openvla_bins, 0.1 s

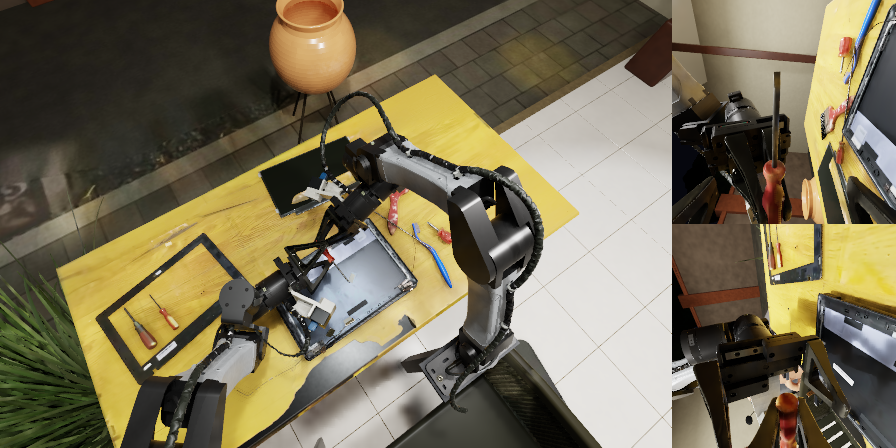R -30 37 685, -71 70 13, 35 19 92, 14. L -24 64 680, 81 -54 23, 6 47 88, 92. Camera 792, 0 -41 -91

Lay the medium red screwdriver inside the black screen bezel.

128 127 127 127 128 129 0 128 128 128 128 128 128 255
